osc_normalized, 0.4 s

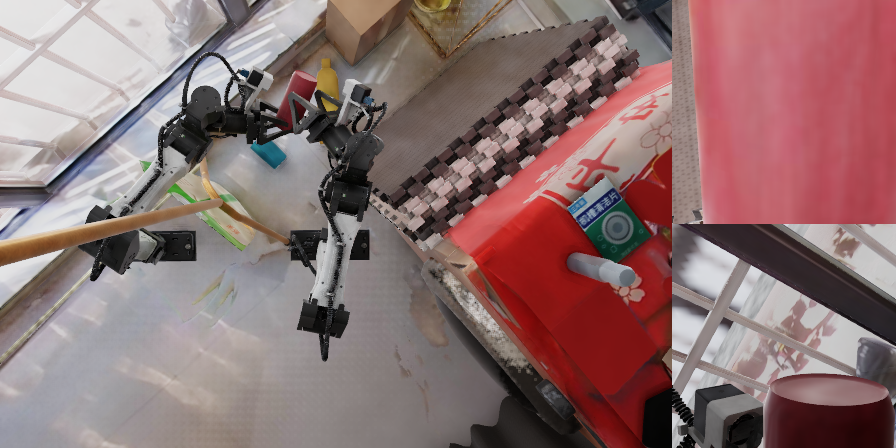R 337 -178 -257, 80 57 -18, 18 -53 -83, 94. L 292 -135 -320, -4 -99 -17, -49 -13 86, 46. Camera 158 -199 852, -7 -3 -100, 0 -100 3

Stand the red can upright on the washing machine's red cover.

[0.061, 0.094, -0.051, -0.002, -0.001, 0.007, -1.00, -0.004, 0.002, -0.008, 0.009, 0.011, 0.005, 0.99]
